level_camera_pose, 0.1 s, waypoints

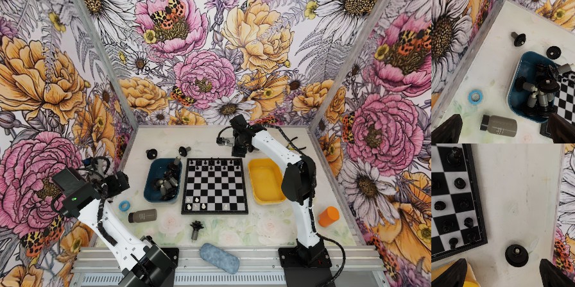R 111 748 604, -12 89 44, 8 -44 90, 81. L -375 632 334, -9 72 69, 91 -22 35, 92. Camera 887, 1 77 64, 100 -1 0
R528687401488589544508456590081 L406658334491572569591478535092

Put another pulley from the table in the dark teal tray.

R546691410504591541500459591082
